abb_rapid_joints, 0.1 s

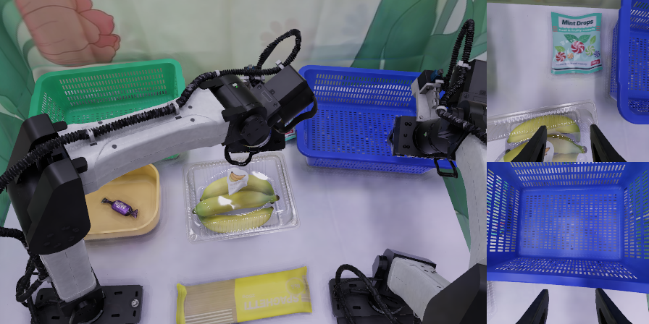R joints -18 61 52 -53 -11 -9, 256 -326 171, 51 4 -86, -7 -99 -9, 45. L joints -58 105 90 -53 -22 -54, 280 -48 164, 50 -10 -86, -3 -100 10, 44. Camera -128 -9 768, 50 -2 -87, -3 -100 0
T_ROB_R: MoveAbsJ [-18.0,60.9,52.4,-52.9,-11.5,-9.3], vmax, fine, tool0;
T_ROB_R: g_MoveTo 45.3;
T_ROB_L: MoveAbsJ [-58.0,105.0,90.3,-53.3,-21.8,-53.5], vmax, fine, tool0;
T_ROB_L: g_MoveTo 43.9;

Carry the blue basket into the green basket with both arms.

T_ROB_R: MoveAbsJ [-26.2,65.1,52.7,-45.1,-14.4,-17.4], vmax, fine, tool0;
T_ROB_R: g_MoveTo 45.0;
T_ROB_L: MoveAbsJ [-59.1,111.0,97.5,-54.0,-27.5,-51.5], vmax, fine, tool0;
T_ROB_L: g_MoveTo 45.1;
